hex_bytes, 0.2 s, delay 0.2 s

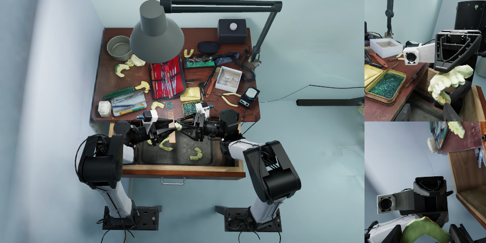R -15 804 263, -98 12 16, 7 95 -29, 54. L -52 820 268, 95 3 31, 31 -25 -92, 38. Camera 916, -1 94 33, 100 1 0

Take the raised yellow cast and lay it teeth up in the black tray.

7F080882C80A8087FBDBA7FD7F77FF80C7FF8019A3
